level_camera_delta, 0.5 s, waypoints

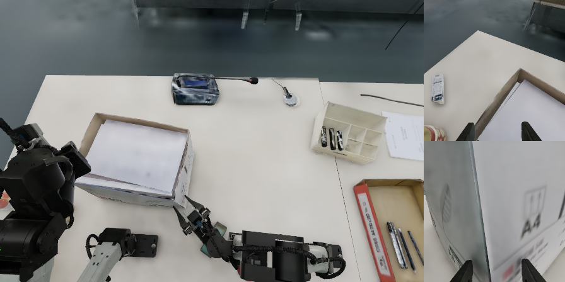R -101 740 83, -69 1 73, 73 4 69, 46. L -356 482 177, -43 48 76, 87 0 49, 43. Camera 835, 0 92 38, 100 0 0

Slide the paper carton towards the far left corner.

R472495515500491499501 L500500500500500500501
